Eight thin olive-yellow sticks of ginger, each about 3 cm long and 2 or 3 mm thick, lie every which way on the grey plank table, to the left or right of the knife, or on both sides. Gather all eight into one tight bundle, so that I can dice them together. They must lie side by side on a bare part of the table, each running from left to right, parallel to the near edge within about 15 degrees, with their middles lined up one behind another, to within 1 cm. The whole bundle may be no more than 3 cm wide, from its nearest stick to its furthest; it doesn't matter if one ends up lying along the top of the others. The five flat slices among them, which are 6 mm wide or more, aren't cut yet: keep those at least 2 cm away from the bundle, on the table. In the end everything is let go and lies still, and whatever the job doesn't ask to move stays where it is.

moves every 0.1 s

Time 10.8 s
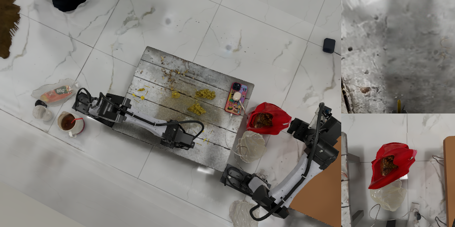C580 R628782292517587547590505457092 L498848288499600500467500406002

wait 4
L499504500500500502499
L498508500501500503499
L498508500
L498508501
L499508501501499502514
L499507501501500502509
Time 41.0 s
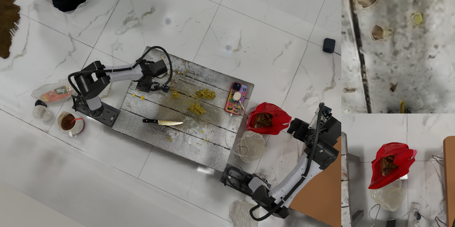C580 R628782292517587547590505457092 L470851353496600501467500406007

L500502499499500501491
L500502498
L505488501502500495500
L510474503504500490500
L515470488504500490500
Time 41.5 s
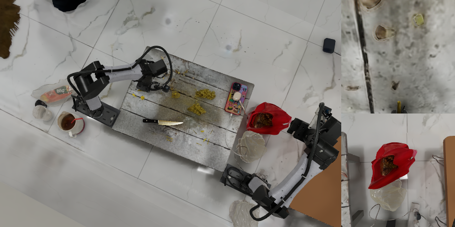C580 R628782292517587547590505457092 L471849353499600502467502406003

L519468472503500492498
L523471451501500495498
L527470440500498497498
L532469437501495495498
L533470436501493494498
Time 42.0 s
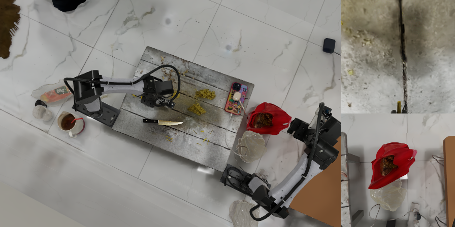C580 R628782292517587547590505457092 L479841331500600502460502408003

L531478435501492495498
L529485434500492497498
L527492434499491499498
L527495434499491499498
L528499433499492498498
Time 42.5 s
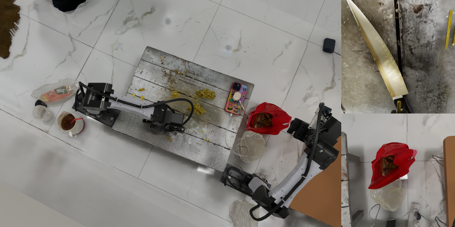C580 R628782292517587547590505457092 L489840303500600502461502408003

L527501432499493498498
L521500444499493499498
L517498456498493499498
L511507475498494498498
L508517486498496498498
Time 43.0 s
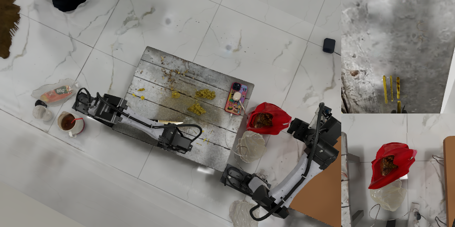C580 R628782292517587547590505457092 L496845285499600502465501406003

L503514493498497498498
L496508496
L495500497
L498498496
L498498496
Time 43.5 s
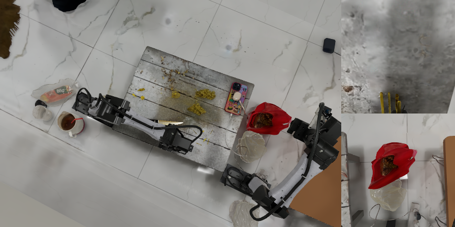C580 R628782292517587547590505457092 L497849284500600501466501406003

L498498496
L498497496
L498497497
L499497498
L500496499
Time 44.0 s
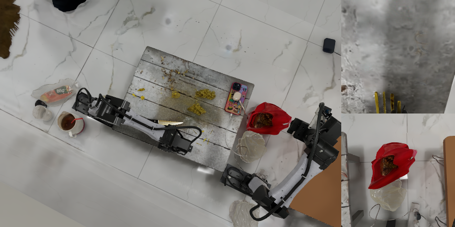C580 R628782292517587547590505457092 L496849284499600501467501406003

L501496499
L502496499
L501496499
L501496499
L502496500
L502496500
L501497500
L501498500
hold
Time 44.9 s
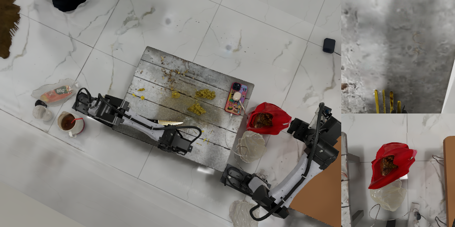C580 R628782292517587547590505457092 L496848283500600501467500406003

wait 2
L500504501501500501498
L499508501501500503498
R484506501498496499492 L499508501
R468512502495491498492 L499508501
R447520501492486497483 L499508501501500502514
R438523500491485495486 L499507501501500502508
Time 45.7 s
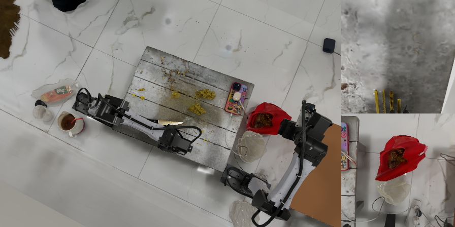C580 R614787293511589543596503471074 L496848283500600501467500406009

R434528499491485495481 L502494500500500499500
R437531499491486495487 L505481498498500495500
R439534500491487495481 L498469510499495494506
R438535501492487495486 L490458522500491493506
R437539502492487495481 L477451539503485494513
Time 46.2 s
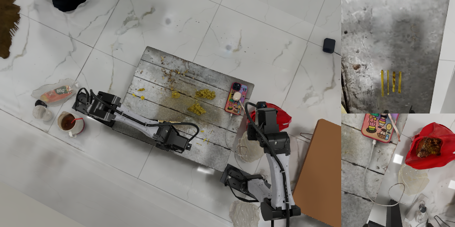C580 R582801293502594534600497503042 L494839285506600498470500405018

R437544504492487496487 L470451553505479495511
R437550504491486496481 L468454560506476495515
R436552503491485497487 L469456561506475494511
R435555502491484497489 L468462560506475494515
R434558501492483498494 L467468560506476494511
